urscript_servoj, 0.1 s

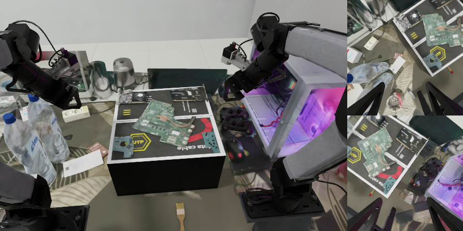R joints 5 74 63 -55 -13 -27, 292 -242 385, 37 27 -89, 57 -82 0, 91. L joints 1 74 63 -56 17 33, 292 274 386, 38 -26 -89, -57 -82 0, 86. Camera -266 8 820, 73 -7 -68, -9 -100 0
servoj([0.0853, 1.2835, 1.1025, -0.9582, -0.2242, -0.4750]) # right
rq_move(1) # right
servoj([0.0227, 1.2842, 1.1034, -0.9773, 0.2896, 0.5733]) # left
rq_move(17) # left

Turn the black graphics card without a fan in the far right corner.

servoj([0.0857, 1.2814, 1.1025, -0.9512, -0.2231, -0.4755]) # right
rq_move(0) # right
rq_move(16) # left
